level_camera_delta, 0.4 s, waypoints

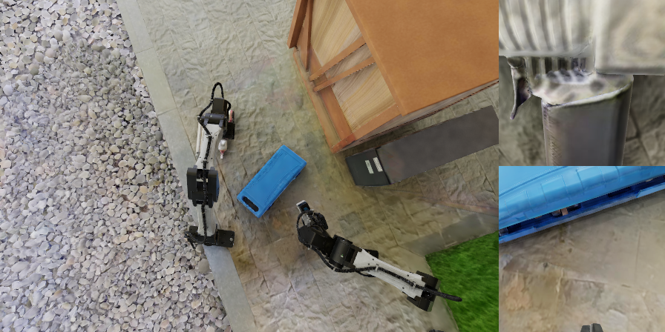R 205 1030 -48, -26 83 50, 88 -1 48, 0. L -121 1141 309, 1 100 10, 100 0 -6, 68. Camera 1192, 0 99 14, 100 0 0

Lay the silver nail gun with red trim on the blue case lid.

R500500500 L500526504502501500500
